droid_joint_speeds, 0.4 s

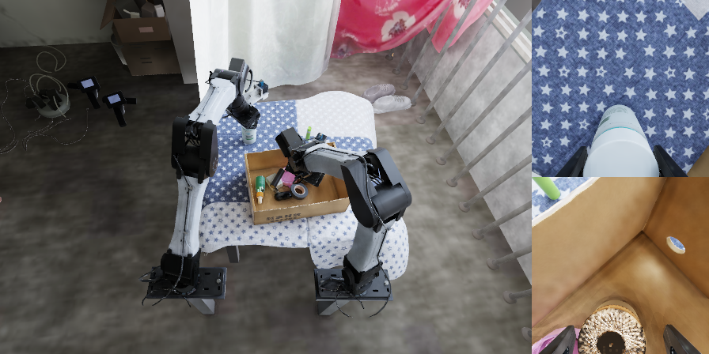R joints 29 102 59 -31 27 57, 350 -124 46, 43 -28 -86, -53 -85 0, 72. L joints -13 137 126 -62 12 30, 513 76 96, 24 -26 -94, -71 -71 1, 53. Camera -198 34 901, 52 -2 -85, 1 -100 2

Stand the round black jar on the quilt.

[0.00, 0.00, 0.02, -0.01, 0.00, 0.00, 0.23, 0.00, -0.03, -0.06, 0.05, 0.00, 0.00, 0.06]
